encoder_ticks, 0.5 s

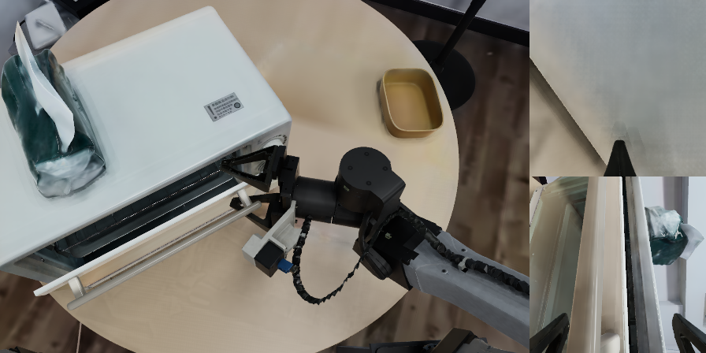R joints 38 80 40 31 -36 -85, 259 21 239, 26 96 -13, 20 7 98, 93. L joints 51 116 59 -78 61 71, 248 384 78, 48 -81 -34, -17 -47 87, 0. Camera 58 -3 730, 40 -4 -92, -5 -100 2
2483,2958,2507,2399,1635,1080,93,2631,3364,2723,1159,2747,2854,0

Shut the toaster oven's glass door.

2506,2994,2552,2433,1769,1043,93,2631,3364,2723,1159,2747,2854,0
